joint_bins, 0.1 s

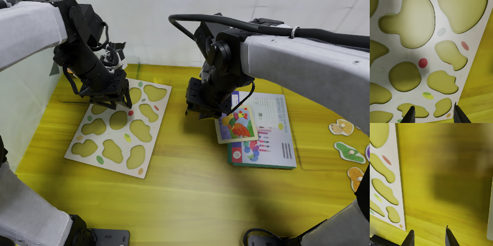R joints 28 105 76 -52 -18 34, 302 -9 88, -2 36 -93, -8 -93 -35, 31. L joints -1 107 79 -67 15 3, 323 183 88, -7 -25 -97, -5 -97 25, 40. Camera 52 0 549, 44 3 -90, 4 -100 -1

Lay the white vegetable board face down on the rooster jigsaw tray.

135 132 133 130 131 138 87 137 130 130 126 127 138 112
